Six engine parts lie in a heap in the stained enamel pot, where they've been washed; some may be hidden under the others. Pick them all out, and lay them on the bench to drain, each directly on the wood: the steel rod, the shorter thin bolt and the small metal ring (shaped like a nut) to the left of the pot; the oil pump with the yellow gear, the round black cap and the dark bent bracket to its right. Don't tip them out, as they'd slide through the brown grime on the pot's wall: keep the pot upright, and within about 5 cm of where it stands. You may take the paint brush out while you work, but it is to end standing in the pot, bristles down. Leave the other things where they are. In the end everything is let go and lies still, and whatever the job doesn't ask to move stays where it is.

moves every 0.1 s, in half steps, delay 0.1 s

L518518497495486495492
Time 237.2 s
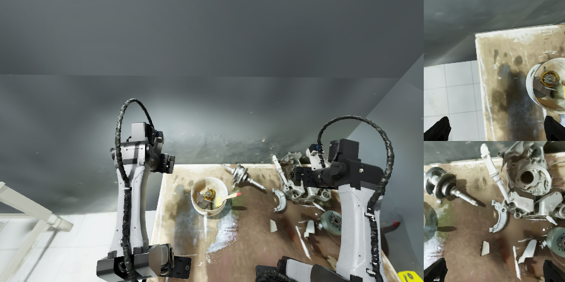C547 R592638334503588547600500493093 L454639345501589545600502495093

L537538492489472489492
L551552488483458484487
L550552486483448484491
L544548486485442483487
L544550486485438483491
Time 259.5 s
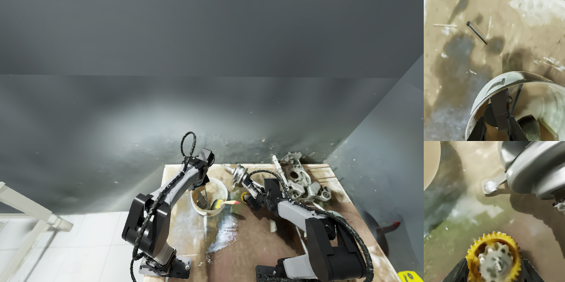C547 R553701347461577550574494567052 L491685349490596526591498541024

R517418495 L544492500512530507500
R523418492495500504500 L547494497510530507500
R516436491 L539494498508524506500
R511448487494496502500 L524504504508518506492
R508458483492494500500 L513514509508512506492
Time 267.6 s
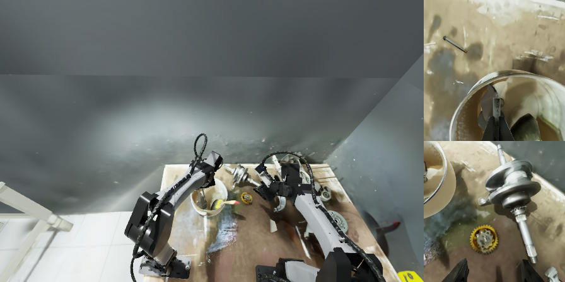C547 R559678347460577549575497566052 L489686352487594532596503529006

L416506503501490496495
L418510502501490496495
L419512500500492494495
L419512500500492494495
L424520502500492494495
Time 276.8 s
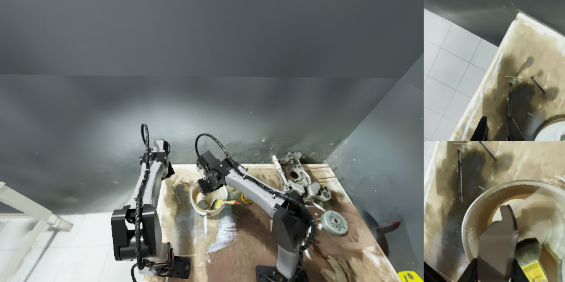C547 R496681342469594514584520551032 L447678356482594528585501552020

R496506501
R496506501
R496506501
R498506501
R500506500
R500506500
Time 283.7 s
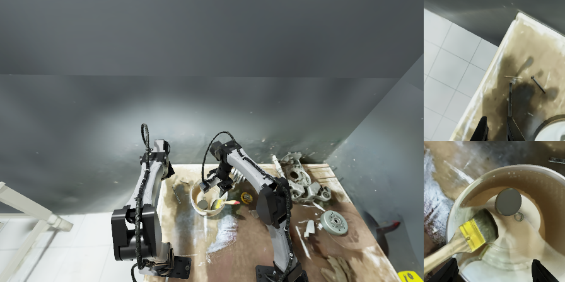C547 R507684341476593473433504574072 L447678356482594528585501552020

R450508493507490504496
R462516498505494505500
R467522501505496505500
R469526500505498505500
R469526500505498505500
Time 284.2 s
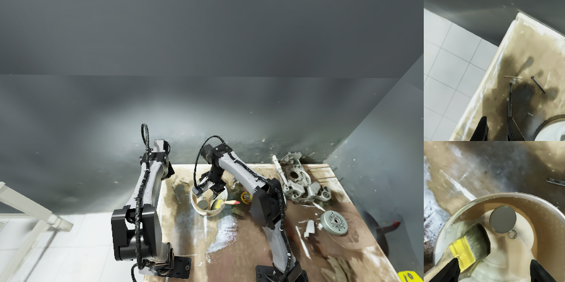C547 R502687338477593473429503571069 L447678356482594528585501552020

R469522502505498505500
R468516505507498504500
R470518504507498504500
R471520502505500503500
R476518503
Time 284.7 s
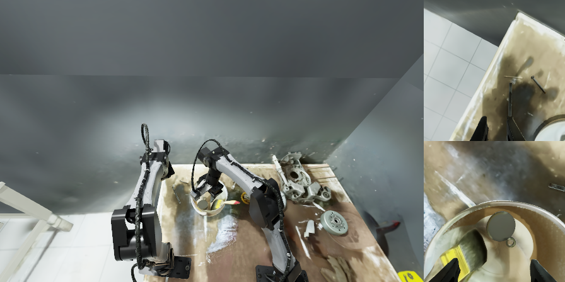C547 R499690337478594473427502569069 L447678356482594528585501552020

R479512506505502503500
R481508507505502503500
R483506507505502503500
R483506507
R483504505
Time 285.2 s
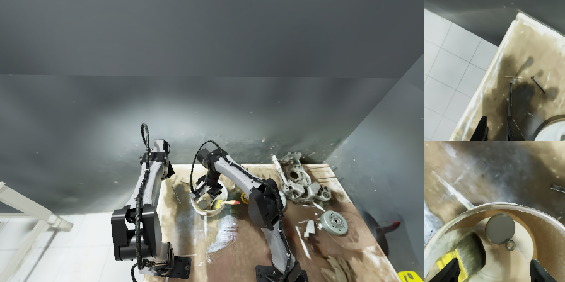C547 R499691337477594474428502569069 L447678356482594528585501552020

R485504504
R490504503
R495502504
hold
hold
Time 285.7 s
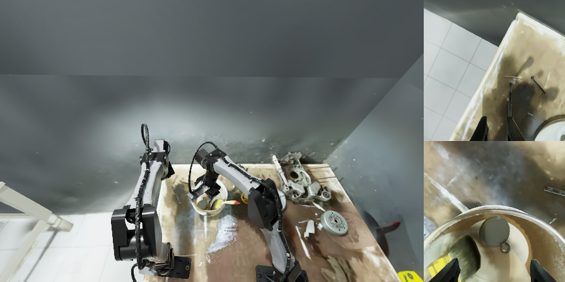C547 R497691338476594475428500569069 L447678356482594528585501552020

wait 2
R499528498499500502500
R496558495
R495582491
R488582495
R479582500504500507500
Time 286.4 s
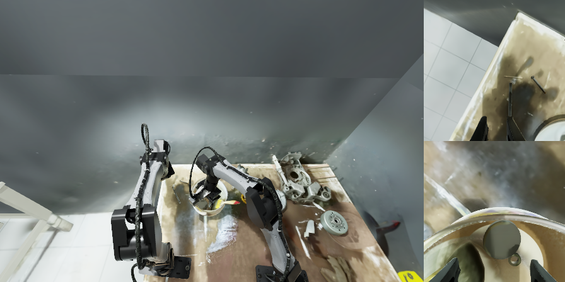C547 R498705335478594473428504570069 L447678356482594528585501552021

R478568502505500509500
R478554504505500509500
R483528505504500507500
R490514503
R496508499
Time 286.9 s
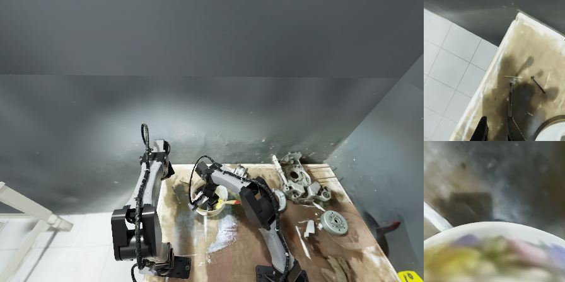C547 R496712336476594475428500570068 L447678356482594528585501552021

R499504496
R499504496
R499504496
R499504496498500501460
R499504496498500501460
R498504499499500502460
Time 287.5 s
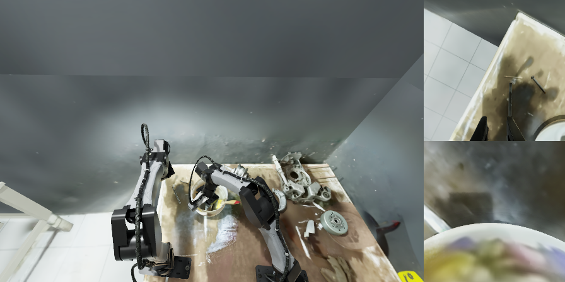C547 R496713336475594475428500570049 L447678356482594528585501552021

R499504498498500501460
R499504498498500501460
R499504498
R500484500
R502464501
R506420507
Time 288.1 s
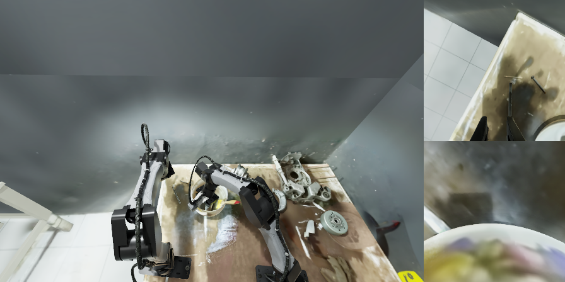C547 R496712335476594474428501570049 L447678356482594528585501552021

R510376512
R508338512
R513324503
R523366492
R527412484
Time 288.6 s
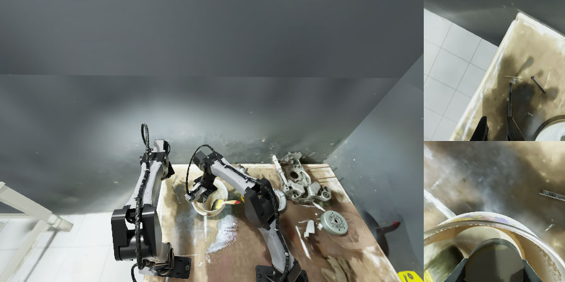C547 R493691339473594477428497570049 L447678356482594528585501552021

R530454479495498495490
R522460490
R516460498
R513460501
R509462504505500505490
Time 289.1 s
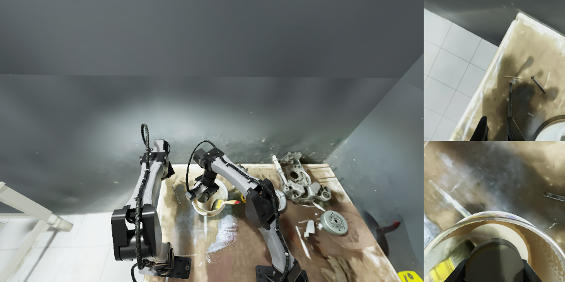C547 R496689336477593472428504569049 L447678356482594528585501552021

R504466505506500507490
R501472502505500505490
R498482501
R498494501
hold
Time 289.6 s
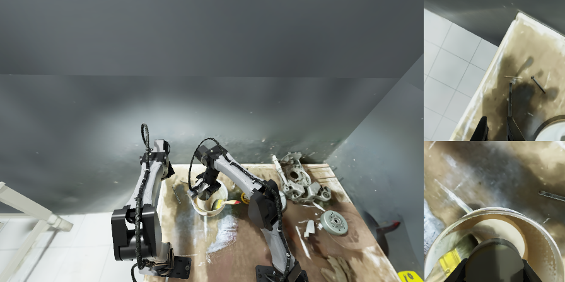C547 R497685337475593474428500569049 L447678356482594528585501552021

R498504501
R498504501
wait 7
R511500474500502500490
R525498447500506500490
R535494426500508500490
R534482426503510503490
R526482428505510505490
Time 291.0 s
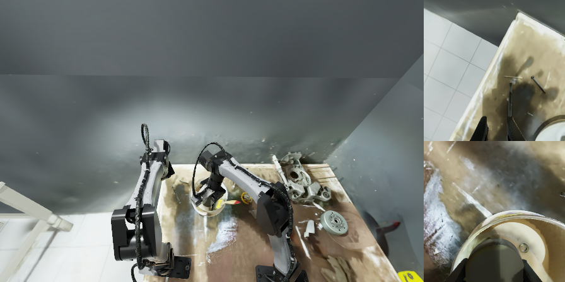C547 R503685327476593473430503571049 L447678356482594528585501552021

R526492428503512503490
R530498427502512501490
R532498427501514502490
R533498431501514502490
R543502438501516502490
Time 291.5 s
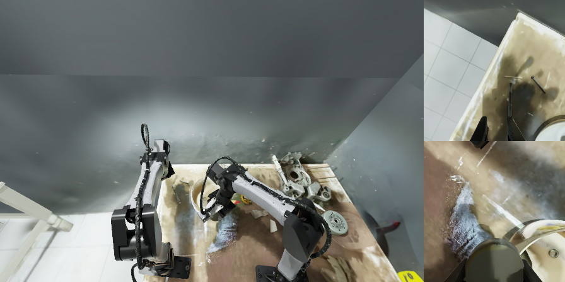C547 R511682311474593475433501575049 L447678356482594528585501552021

R553510444500520500490
R558516449500520500490
R565522463498524501490
R571526480499528498490
R576530491498530499490
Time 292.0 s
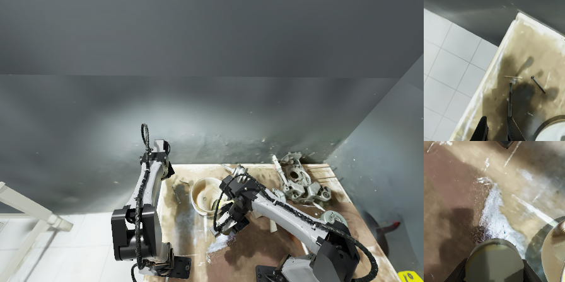C547 R524684301471593478442501582049 L447678356482594528585501552021

R577534493499528498490
R579536495499526498490
R579538495499524498490
R576544504499520498490
R573552509499516498490
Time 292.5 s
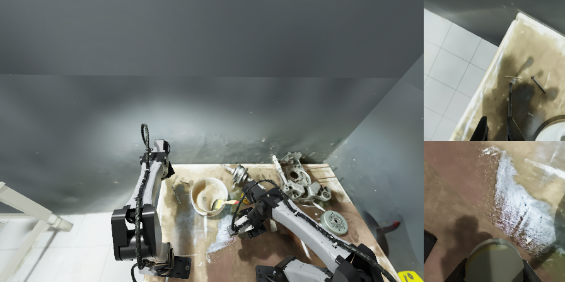C547 R541690300468593484461503592049 L447678356482594528585501552021

R568556514499512498490
R564562522501508498490
R558566530501506498490
R555572533501504498490
R545574529501502496490
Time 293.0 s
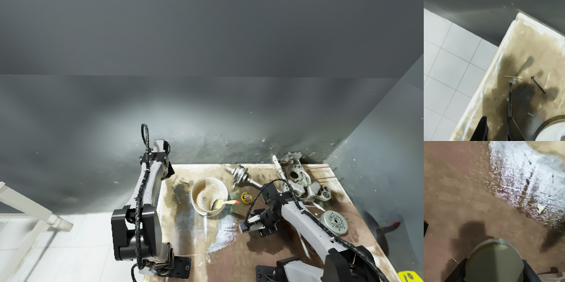C547 R553700304466593486472505596049 L447678356482594528585501552021

R537572523
R525562514503496495490 L529502492502496499508
R516554506 L558506484502490499508
R511546501 L577510477502488501500
R510534497 L585510470502484501508
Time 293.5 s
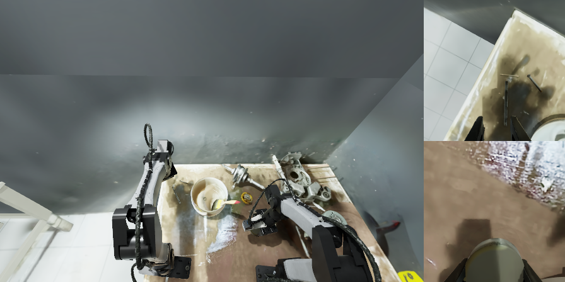C547 R556709308466593487473503596049 L455679355482594528585501552028

R509526495 L578506466502478501508
R510518493 L569506466502476501500
R509516489496500495516 L568508462503474503505
R511516487495500495516 L568512460501472504505
R510516485495500495515 L565512459499474504500
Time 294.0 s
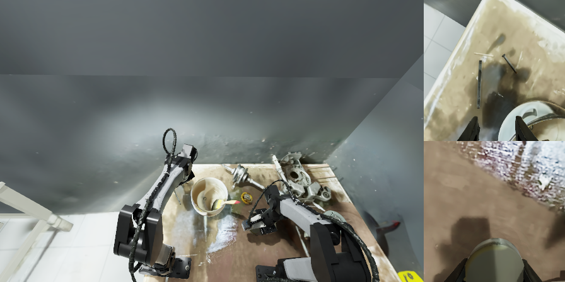C547 R556711309466593489472501596063 L473680352481593530581498558039

R511492487495500495500 L566516461499474504500
R510464493 L566518463497472505500
R512442497 L566512469500474506500
R516418500 L567508471502474506496
R521410494 L564506470502474506500
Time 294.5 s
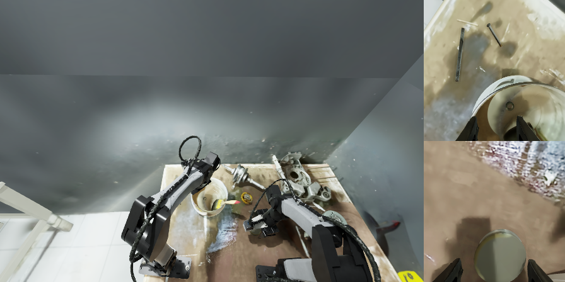C547 R559704309467594489473501596064 L492683346478594527575499566037

R522414483 L558506469502474506500
R516438477494498500500 L535504476500478506500
R513446473492496500500 L516512481500482506495
R514450477494496500500 L502518485498486509495
R515448486 L500524485498490509500
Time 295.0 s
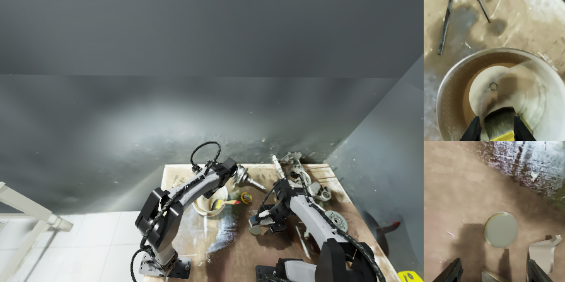C547 R562695307467594488473503596064 L500685344476594526569497573032

R511452489 L501524487498494509500
R508458485 L501522487500496508500
R509464487 L499520490500496508500
R507466490 L497522488498496509500
R508468492 L497524488496496509500
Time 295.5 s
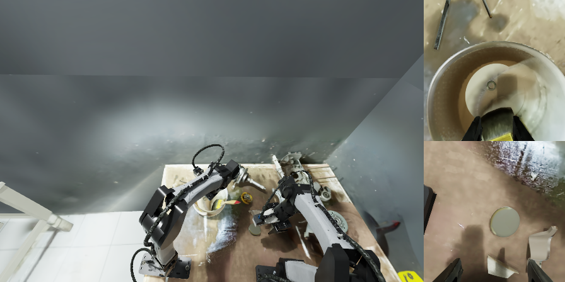C547 R564689307467594487472503596064 L502688344475593526566497575032

R506468492 L497524488496498509500
R506468492 L496522487498498509500
R504474493 L494516487498500507500
R502478493 L490512488498500509500
R503484495 L489510489498500509500
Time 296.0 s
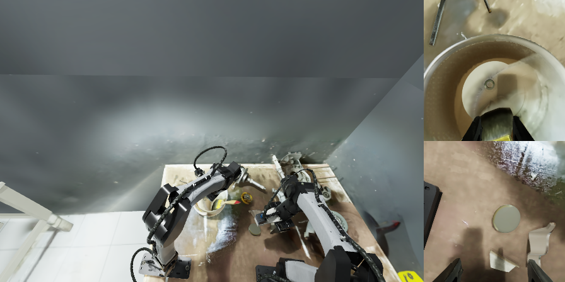C547 R565687306467593487472504596064 L504689344475593525566497575032

R501484498 L488510487498500509500
R501484498 L488510487496500509500
R501484498 L489508489498500507500
R501486498 L492504492
R501492498 L492504494
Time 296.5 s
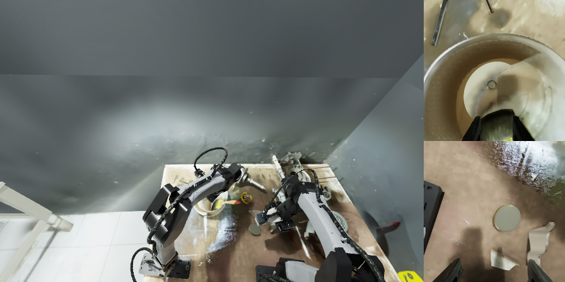C547 R565685306467594487472503596064 L503691343472593525566499575032

L497500497
L497500497
L497500497
hold
hold
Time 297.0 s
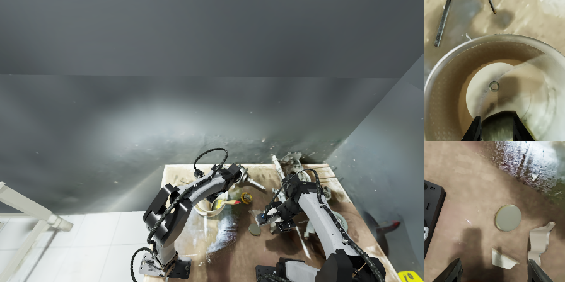C547 R565684305467594487472504596064 L502691343472593525566500575032

hold
hold
L497530503
L494558508
L493572512
L500580523
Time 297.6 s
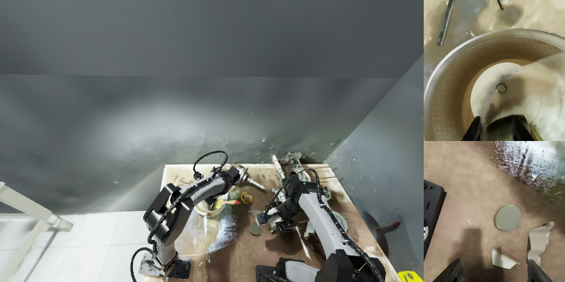C547 R565684305467594487472504596064 L500698340469592522566504575032

L501580533507500494500
L505558534506500492500
L507544533508502492500
L509532531508502492500
L507522525506502492500
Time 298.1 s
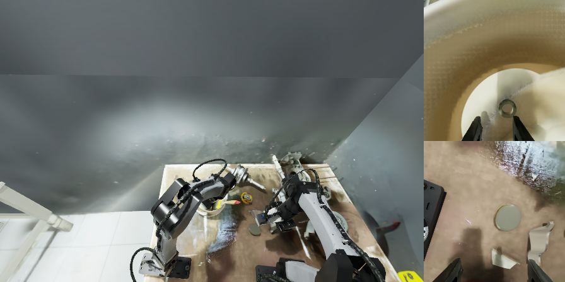C547 R565684305467594487472504596064 L499709342469593522565504575032

L505514519505500495500
L507506517505500495500
L504504513
L503504512
L503504512
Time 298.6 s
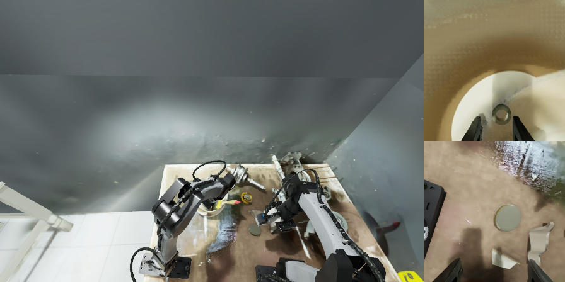C547 R565684305467594487472504596064 L499711344470593524565502576032

L503512510
L500516506
L501514502
L500510500
L500510500499502498468
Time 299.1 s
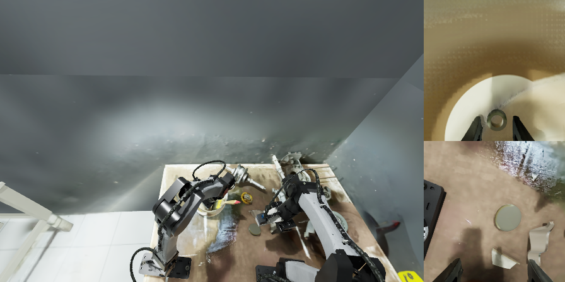C547 R565684306467594487472504596064 L499712345471592525566501576032

L500510500499500498468
L504510499498500499484
L501510498498500499484
L501510498498500499484
L505494496
L507478496
L510454493
L514430490
L517396487
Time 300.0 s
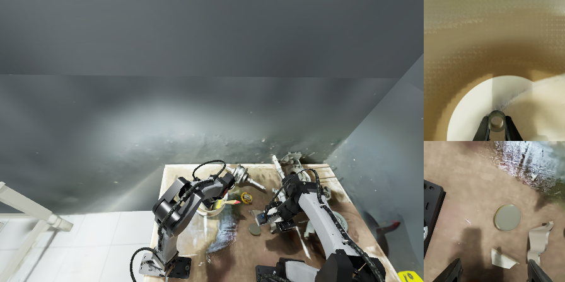C547 R565684306467594487472503596064 L499710345470592523566503575017

L519370484
L516352483
L507350479
L496392476
L490430472
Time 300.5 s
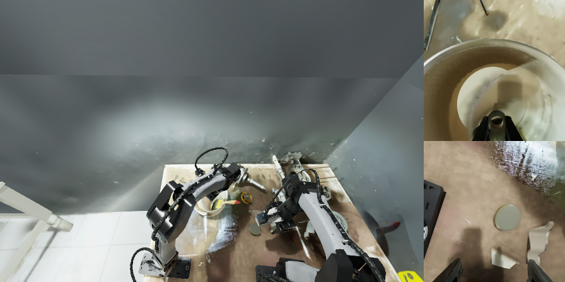C547 R565684306467594487472503596064 L503690346472592526566499575017

L488460472
L495466481
L500466485
L503466489
L506468492505500495490
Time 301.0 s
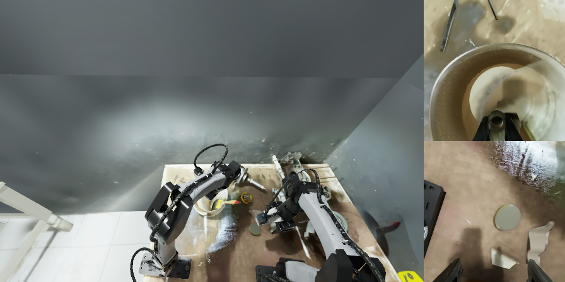C547 R565684306467594487472503596064 L501688343469592522566504575017

L505476496505500495490
L501488498
hold
hold
hold
